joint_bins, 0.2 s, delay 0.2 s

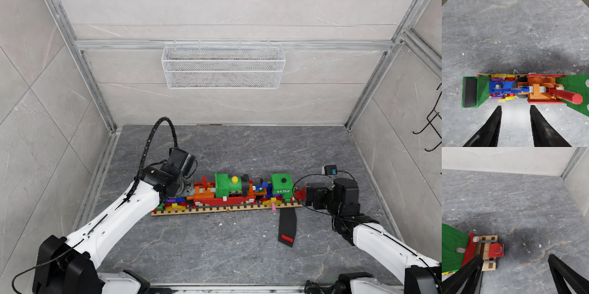R joints 4 66 22 8 5 -1, 331 -298 112, 81 -3 -58, 1 -100 7, 93. L joints -28 77 61 -47 -14 -30, 305 191 174, 50 0 -86, 8 -100 5, 41. Camera -120 65 888, 64 -1 -77, 0 -100 1

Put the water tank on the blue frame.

134 132 128 127 132 135 255 128 128 128 128 128 128 114
